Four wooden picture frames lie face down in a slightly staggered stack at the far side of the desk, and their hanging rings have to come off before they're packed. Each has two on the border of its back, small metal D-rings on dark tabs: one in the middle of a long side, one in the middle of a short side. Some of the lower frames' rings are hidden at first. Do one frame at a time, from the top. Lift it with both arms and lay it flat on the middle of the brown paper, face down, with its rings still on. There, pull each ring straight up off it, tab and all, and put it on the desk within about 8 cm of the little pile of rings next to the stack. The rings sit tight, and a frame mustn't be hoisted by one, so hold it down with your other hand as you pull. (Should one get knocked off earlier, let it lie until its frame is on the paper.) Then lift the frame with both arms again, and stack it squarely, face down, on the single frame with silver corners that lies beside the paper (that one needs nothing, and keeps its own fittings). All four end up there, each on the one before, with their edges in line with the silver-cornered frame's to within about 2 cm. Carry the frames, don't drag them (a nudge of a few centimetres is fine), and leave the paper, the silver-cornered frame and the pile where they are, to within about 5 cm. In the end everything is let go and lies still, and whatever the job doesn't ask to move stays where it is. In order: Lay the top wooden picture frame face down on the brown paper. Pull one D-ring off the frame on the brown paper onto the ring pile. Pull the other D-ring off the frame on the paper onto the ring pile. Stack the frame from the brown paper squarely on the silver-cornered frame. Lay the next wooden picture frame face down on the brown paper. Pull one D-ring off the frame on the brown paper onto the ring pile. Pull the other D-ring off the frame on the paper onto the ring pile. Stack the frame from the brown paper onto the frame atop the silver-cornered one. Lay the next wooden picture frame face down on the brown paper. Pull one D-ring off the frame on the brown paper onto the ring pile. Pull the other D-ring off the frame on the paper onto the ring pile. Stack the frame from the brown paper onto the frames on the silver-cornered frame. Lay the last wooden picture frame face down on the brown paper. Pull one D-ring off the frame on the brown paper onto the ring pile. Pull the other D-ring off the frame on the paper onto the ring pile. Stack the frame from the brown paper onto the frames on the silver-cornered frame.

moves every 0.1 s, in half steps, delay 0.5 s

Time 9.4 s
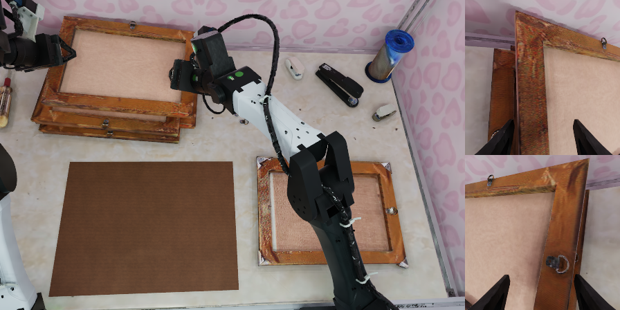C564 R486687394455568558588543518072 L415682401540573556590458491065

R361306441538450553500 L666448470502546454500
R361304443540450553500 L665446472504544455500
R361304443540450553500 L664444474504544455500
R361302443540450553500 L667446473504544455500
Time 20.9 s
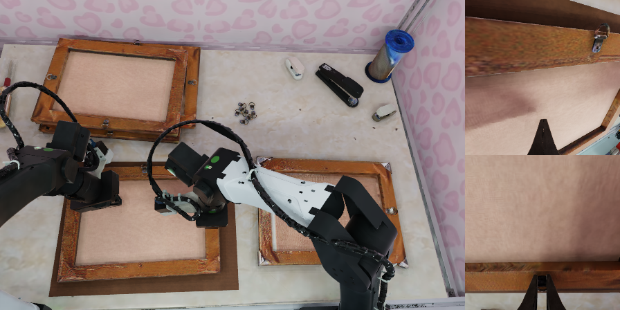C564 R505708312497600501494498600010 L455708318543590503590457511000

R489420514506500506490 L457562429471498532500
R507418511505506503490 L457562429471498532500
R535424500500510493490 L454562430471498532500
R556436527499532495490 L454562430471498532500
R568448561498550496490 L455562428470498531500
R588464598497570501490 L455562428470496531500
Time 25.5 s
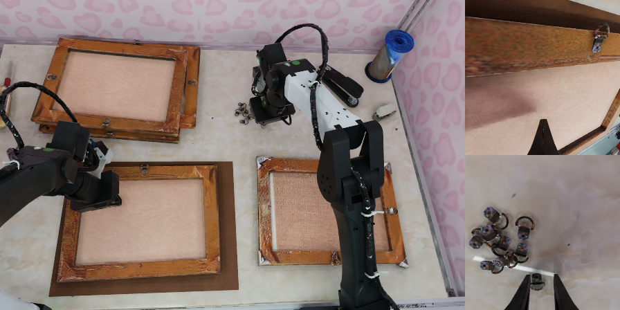C564 R540712380497598517595498531026 L455708318543590503590457511000

R397416392537460532493 L502504482495498501500
R378434393544458536491 L500484484494496506514
R373454394543460538495 L499466486496496510506
R376466396541462537493 L513456517506496529518
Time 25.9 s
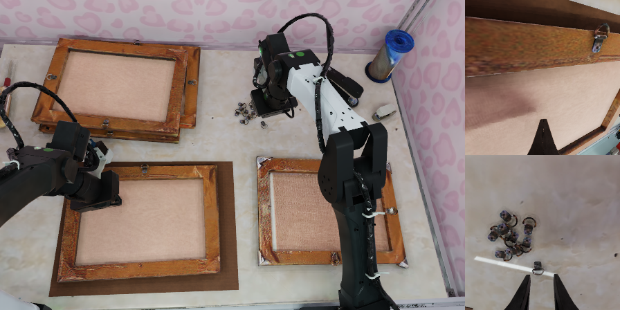C564 R540706378497599516595498532026 L455708318543590503590457511000

R378464397542464539500 L523454547514496546512
R378458397540466541495 L539470582520496559527
R377454394541468544500 L534494601523490566518
R377454394539468543500 L518526593520484564518
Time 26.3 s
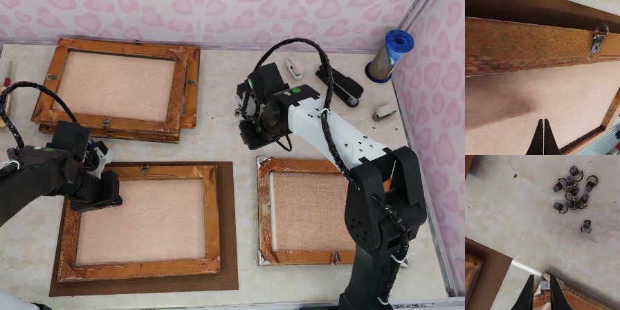C564 R528699355483596523587503550017 L455707318543590504589457511005

R378456393539470543500 L503540579522484560509
R385466401539472543490 L483540546517484545505
R392474408538472545490 L475538525512486533500
R416492442535478542500 L473534509508488521500
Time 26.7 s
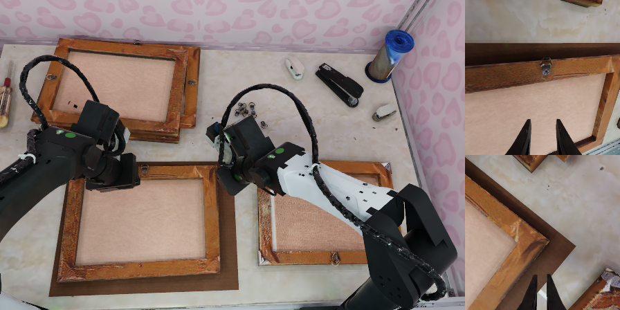C564 R511701332466589530573505568010 L464698329529595514595470503032

R432504470533482541500 L477536503507492516500
R454510498527490533500 L479540492502494513500
R469504512521496527500 L477546484496494514500
R481502512515498518500 L476546471491496515500
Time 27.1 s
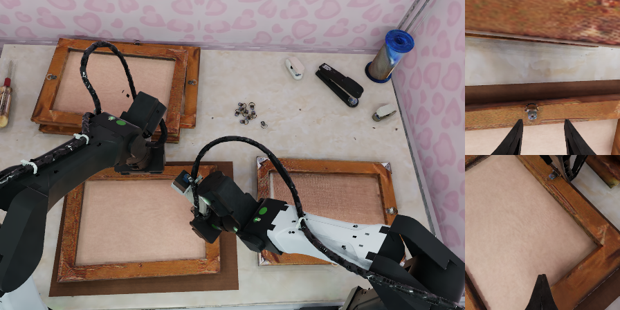C564 R494702310446578531555504583000 L469704340507597521600492503046

R491512506510500511500 L472548462485496517500
R507528500504500500500 L472548462486496515500
R520542494499500490500 L472548462486496515500
R554576477490500470500 L472548462486496515500
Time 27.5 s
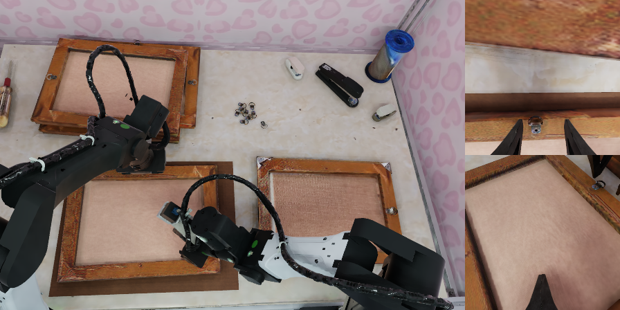C564 R486707302433566533546502589000 L468707342503597525600495505046

R586608459480500452500 L475548461486496515500
R616642444473500437500 L475548461484496514500
R646674430464500421500 L475548461484496514500
R645670432465500423500 L475546461484496514500
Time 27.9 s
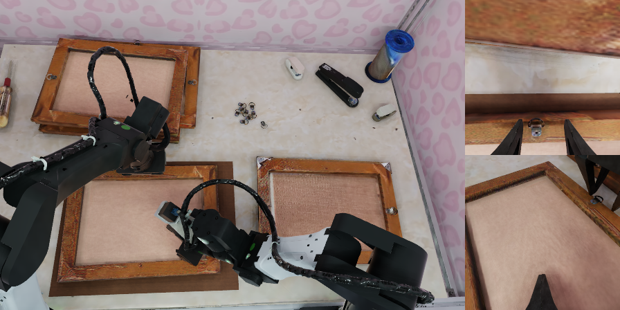C564 R482707304427559536545502589000 L468708342503597525600496505046

R641666434466500425500 L477546460484496514500
R639664433466500425500 L477546460484496514500
R639664433466500425500 L475548461484496514500
R639664433466500425500 L475548461484496514500
R639664433466500425500 L475548461484496514500
R639664433466500425500 L475546461484496514500
R639664433466500425500 L475548461484496514500
R639664433466500425500 L475542461487496513490
R639664433466500425500 L473538460487496513490
R639664433466500425500 L472534462488496512484
R639664433466500425500 L476532462488498509489
R639664433466500425500 L481528462487500506484
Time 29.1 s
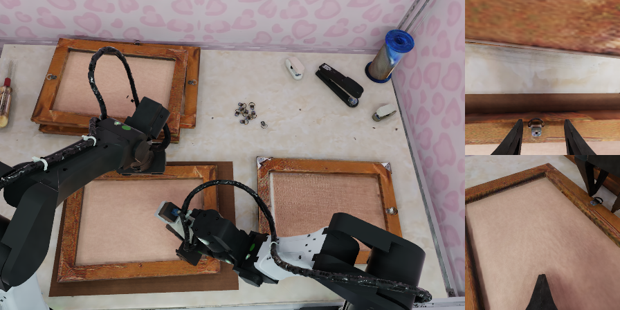C564 R482707304427558536545502589000 L468708342502597525600496505046

R639664433466500425500 L484526465488500504490
R639664433466500425500 L485526463488500504478
R639664433466500425500 L482526463487500506482
R639664433466500425500 L482526463487500506484
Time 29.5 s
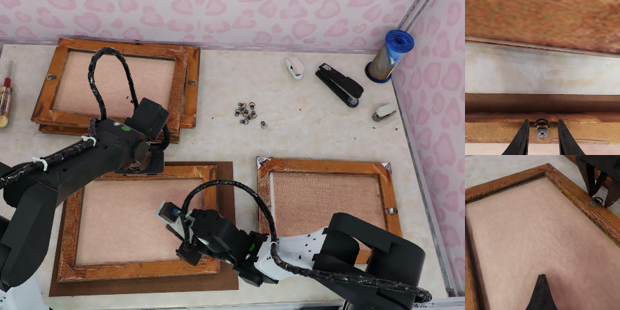C564 R482707304427558536545502589000 L466708341499597526600500506029

R639664433466500425500 L482526463487500506484
R639664433466500425500 L482526463487500506484
R639664433466500425500 L482526463487500506490
R639664433466500425500 L482526463489500507490
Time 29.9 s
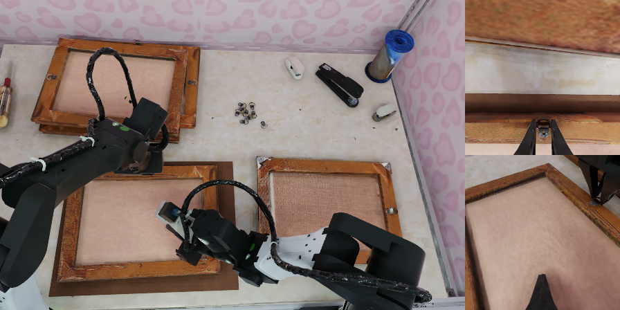C564 R482707304427558536545502589000 L466708341500597526600499506017

R639664433466500425500 L482526463489500507490
R639664433466500425500 L482526463489500507490
R639664433466500425500 L482526463487498506490
R639664433466500425500 L482526463487498506490
R639664433466500425500 L482526463487500506490
R639664433466500425500 L482526463487500506490
R639664433466500425500 L491502485497498505490
R639664433466500425500 L500476504506498501490
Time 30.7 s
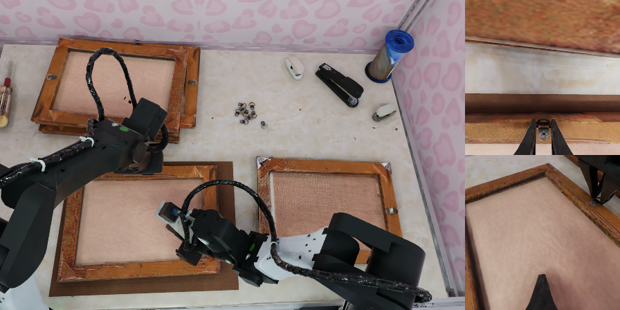C564 R482707304427558536545502589000 L466708341500597526600498506017

R639664433466500425500 L508452526515498498490
R639664433466500425500 L517430545524498496490
R639664433466500425500 L515414544524498496490
R639664433466500425500 L516402543525498494490
R639664433466500425500 L510396530521502496490
R639664433466500425500 L497408498510504504490
R639664433466500425500 L531426500506522506490
R639664433466500425500 L567438513505536508490
R639664433466500425500 L613458534509548508490
R639664433466500425500 L644488544506556509490
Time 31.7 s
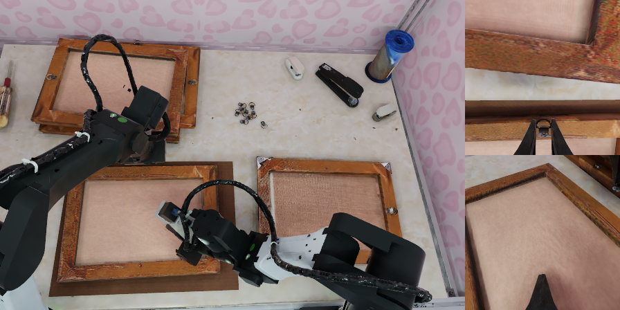C564 R482707304427558536545502589000 L468699347503594533600494505017

R639664433466500425500 L655516546505558510490
R639664433466500425500 L653520549505556510490
R639664433466500425500 L651512552508556510490
R639664433466500425500 L651504555509556508490
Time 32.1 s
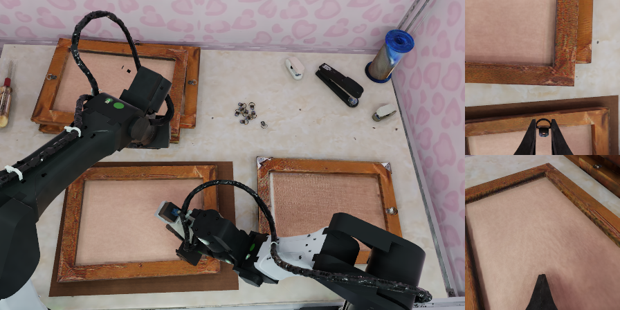C564 R482707304427558536545502589000 L475685352508592539600493495017

R639664433466500425500 L639538550517554503490
R639664433466500425500 L624578538521550501490
R639664433466500425500 L576616514510534506490
R639664433466500425500 L553612516508518502490
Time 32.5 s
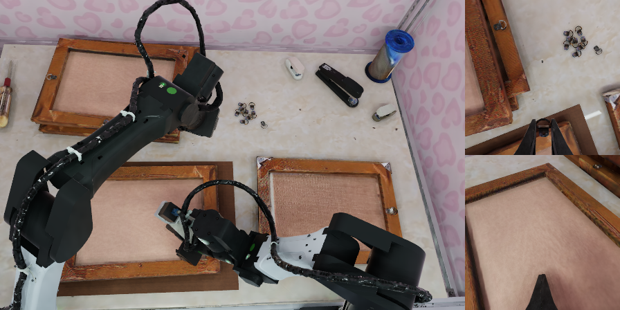C564 R482707304427558536545502589000 L502686362519589540594495466017

R639664433466500425500 L533574515507508500490
R639664433466500425500 L521542515508504498490
R639664433466500425500 L515534509504502500490
R639664433466500425500 L510544504
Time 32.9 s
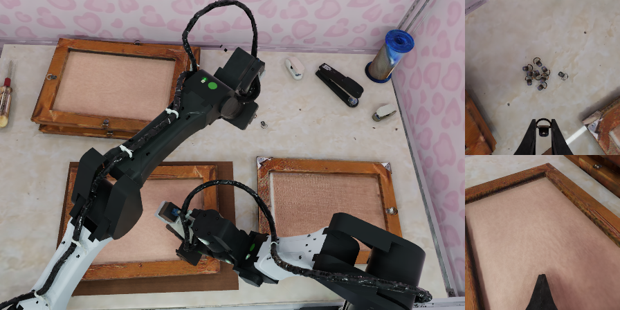C564 R482707304427558536545502589000 L523692371531586540582498442017

R639664433466500425500 L507554500
R639664433466500425500 L505552499500500504490
R639664433466500425500 L504548498
R639664433466500425500 L501550494499500506490
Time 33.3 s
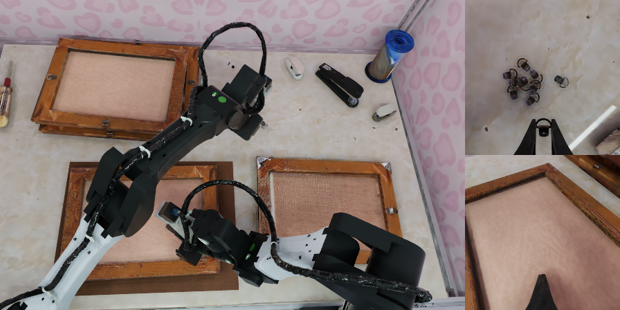C564 R482707304427558536545502589000 L528704373533586540578499437017

R639664433466500425500 L497548489496498507506
R639664433466500425500 L493550484494498510500
R639664433466500425500 L481572470486498515514
R639664433466500425500 L469596455478498521511
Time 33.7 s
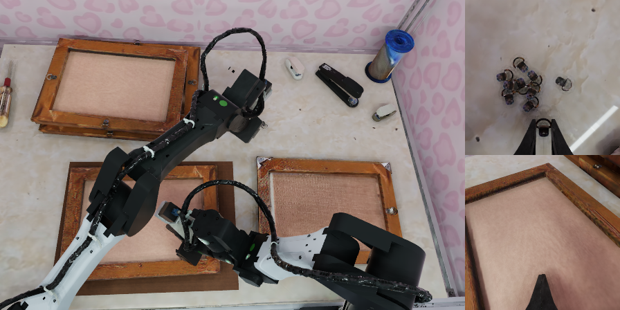C564 R482707304427558536545502589000 L528709373532586539578499437017

R639664433466500425500 L471586456480498521507
R639664433466500425500 L470582461480498521500
R639664433466500425500 L470582461480498521500
R639664433466500425500 L470582461480498521500
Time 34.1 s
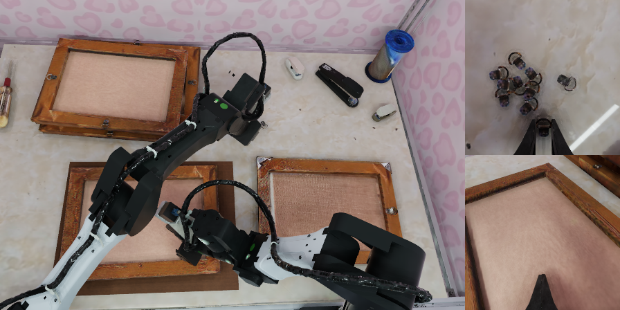C564 R482707304427558536545502589000 L528713373531587538578500437019

R639664433466500425500 L468582460480498521500
R639664433466500425500 L469582462480498521500
R639664433466500425500 L469582462480498521500
R639664433466500425500 L470580461480498521500
R639664433466500425500 L469580462481498519500
R639664433466500425500 L469580462481498519500
R606624450474500442500 L484532481492498509500
R572584467484500462500 L499484502501500498500
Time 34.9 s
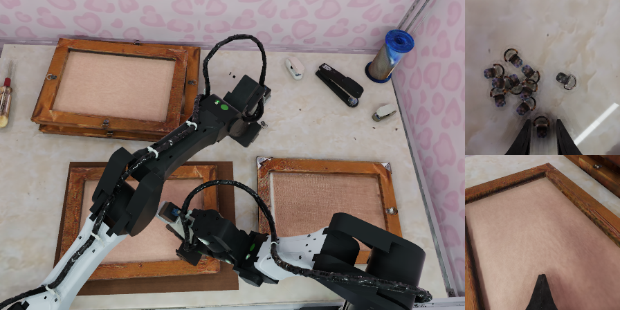C564 R482707304427558536545502589000 L528713373531587537577499437028

R538544484494500480500 L499460502
R510510499502500497500 L501436498504500498500
R511504497 L505420499508500495500
R511496497501500494500 L506414501510498492500
R516480500499504495515 L500378500513492487506
R521462504497508493515 L494340499513484482506
R539454517493516496538 L459322475507476485513
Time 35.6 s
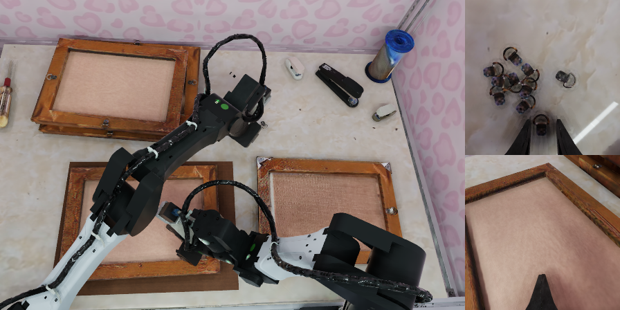C564 R482707304427558536545502589000 L528713372531588536577499437028

R551446531493522500527 L426322457500468488509
R570454547492526502540 L388368429496466491512
R589468557490528501529 L365410425496464491507
R580486542481536500524 L357442424500464488511
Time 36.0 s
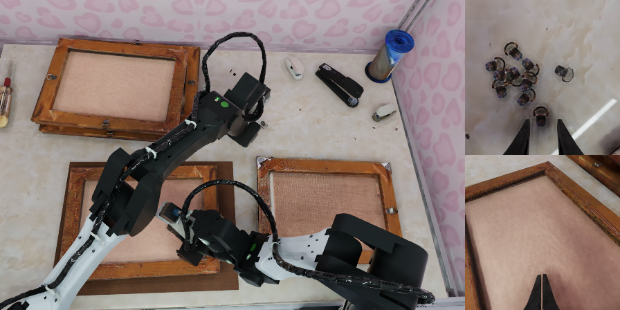C564 R484707303429560536545501589008 L526710370529589534578498437032

R559498522475542499510 L369448439507466485507
R532500505471550501507 L378446442510468483511
R523496505471558501500 L383444442513468482507
R514484511472566504505 L382446437513470482511
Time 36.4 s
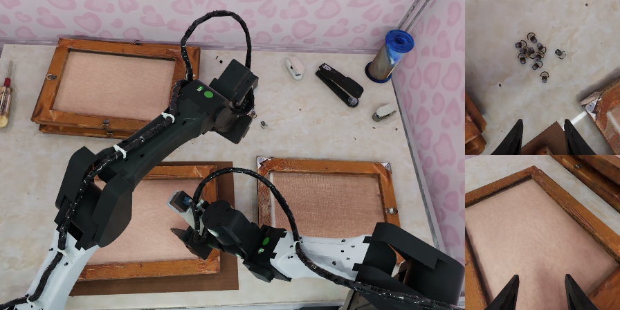C564 R491700308433562540554504584059 L515693360527591532584494446048

R515484518472570504500 L379452433510470483508
R520492517471574501505 L378460430508470484511
R527502514471574498500 L377466429507472485507
R530508509470572496500 L375476424503472488511
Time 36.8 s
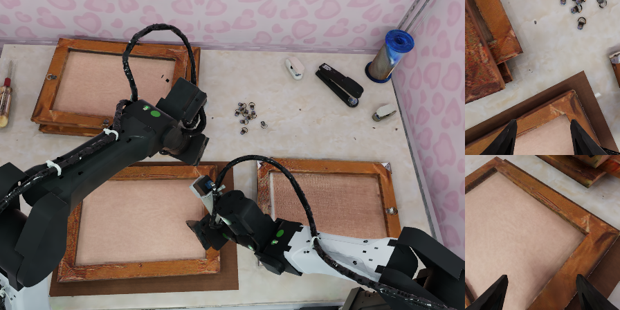C564 R500702312444569545570511571076 L490692344522593530592491461061

R533508508470572496500 L375482417502474489508
R531504507472568497505 L377510413498476492510
R533504504474564496505 L382534409495478492506
R532504501477556495500 L404560420494482494500
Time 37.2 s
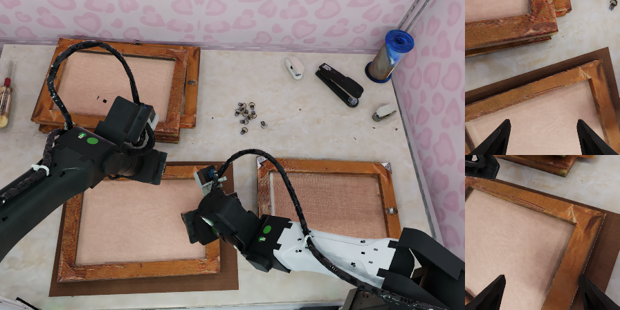C564 R499700313457575550587521544082 L468688332521592533596486476075

R531504500481548493500 L425572435496486495500
R528502501485538493500 L457562460500494496500
R527498502490532494500 L473546483507496497500
R524496503496522495500 L490516505513500498500
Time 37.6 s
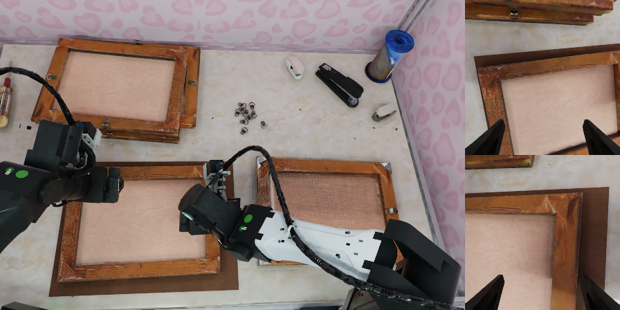C564 R500701314473583548596525511086 L446687319520591536598481494088

R520496505499514495500 L497502512514502499500
R517496506501510494500 L499494513513502498500
R514494508503506495500 L499494509510502499500
R511492509505506496500 L500496504509502501500
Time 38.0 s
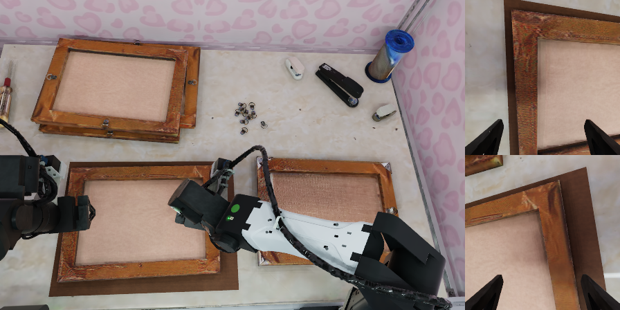C564 R502702314483589543596524488087 L433699307518594530597479508090

R511492509505504496500 L500496504507502500500
R511492509505504496500 L500496504507500500500
R513492510505504496500 L500496504507500500500
R513492510505504496500 L500496504507500500500
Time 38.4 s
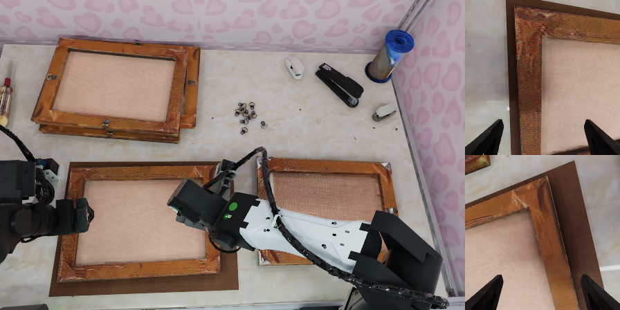C564 R503702313486590541596523481087 L432701307519593532597478507090

R513492510505504496500 L500496504507500500500
R511492509505504496500 L500496504507500500500
R511492509505504496500 L500496504507500500500
R509492508505504496500 L500496504506500501500
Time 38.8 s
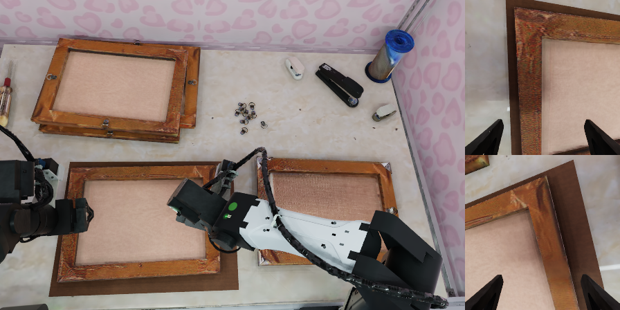C564 R503702313487590541595523481087 L432701307519593532597477506090

R509492508 L501496503506500501500
R509492508
R507492507
R507492507
R506492506
R504492505
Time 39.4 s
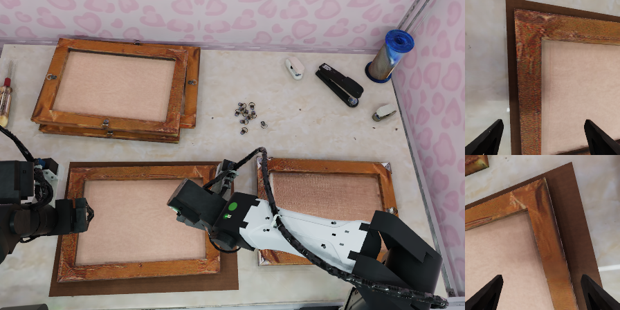C564 R504702313487590542595523480087 L432701307520592533597477506090

R504492505
R502492504
R504492505
R502492504
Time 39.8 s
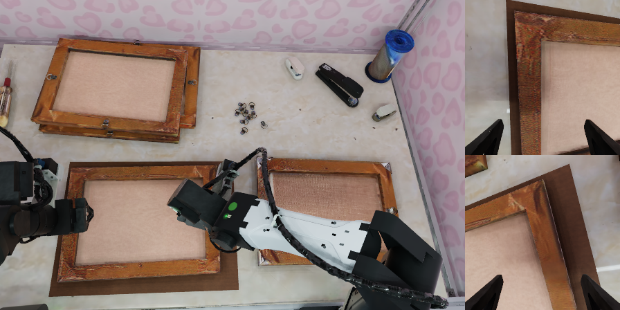C564 R504702314488590543596522480087 L432701308519592534597477506090

R503492507
R502492504
R502502504501500498500 L494514499499498502500
R502510501501498498500 L491526495498496503500
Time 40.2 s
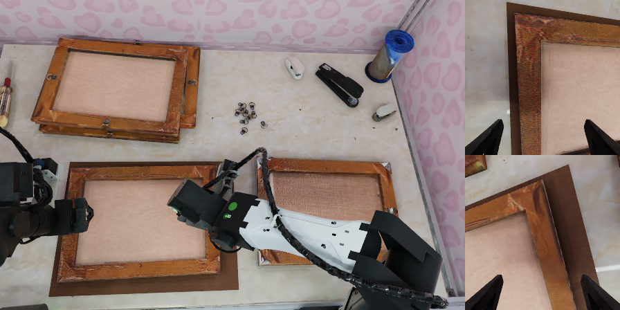C564 R504702314489590543596522480087 L432700308519592535597477506090

R505520499 L490532494495496504500
R505528496499496497500 L491532495495498504500
R509534494 L491530499
R510538492497496493500 L492532498498498503500
R510538492496496495500 L492532498
R508538491498496496500 L491530499498498503500
R509538489498494496500 L491530499
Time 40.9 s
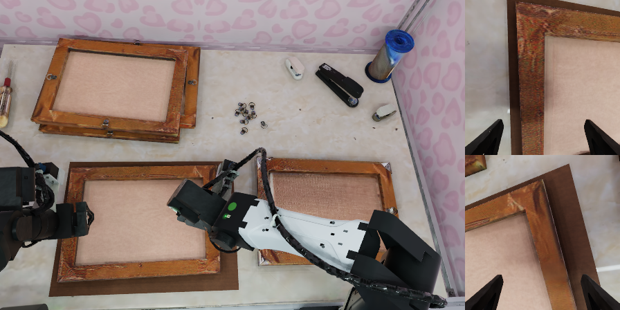C564 R504703314489590543596522480087 L432704306518592534597478507090

R509538489496494495500 L491530499498498503500
R492526490497494501500 L503522499497500501500
R478518489497494505500 L513520494
R469516486496492507500 L520520486492502498500
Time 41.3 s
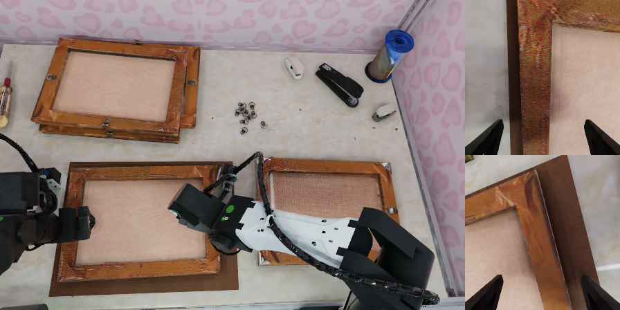C564 R505707313491590542596519480087 L431709305517593532598479507090

R462514482493492507500 L524520480489502495500
R458512481492492509500 L526520476487502494500
R453508481491492511500 L530520474485504493500
R442486483495490527500 L536510473486506480500
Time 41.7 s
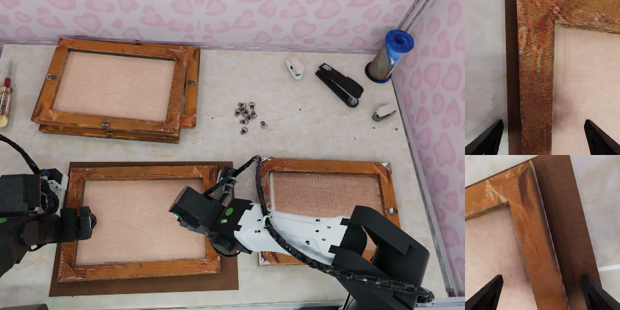C564 R505710313490590542596519480087 L431710307518592534597478507090

R419462483498486546500 L538500472488506467500
R397440484504484563500 L548492471488508451500
R375418487506482579500 L564484469488512439500
R351396486506478593500 L577476465491518431500
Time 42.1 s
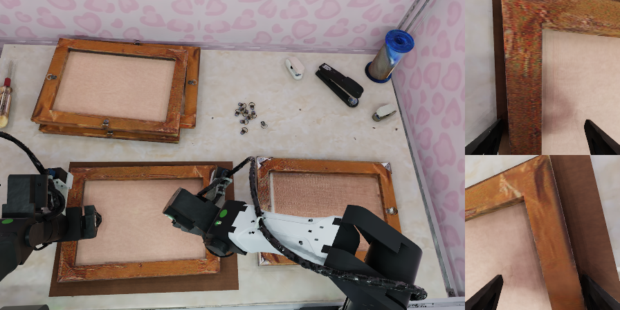C564 R501710313487590542596522482087 L435711307520592535597477506090

R330376490509476604500 L590470464491522427500
R330378490507476600500 L590474464491522434500
R330380490505476595500 L590476464490524440500
R330382490503474591500 L590478464489524444500
